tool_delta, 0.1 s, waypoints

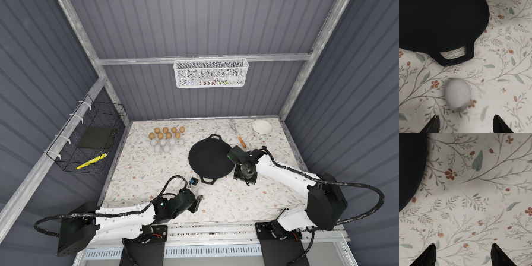R 211 789 360, 10 98 18, 95 -3 -32, 55. L -27 808 284, 51 65 57, 82 -14 -56, 55. Camera 890, -1 77 64, 100 2 0

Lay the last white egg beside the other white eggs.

R500501501501500500501 L494496501501499501501
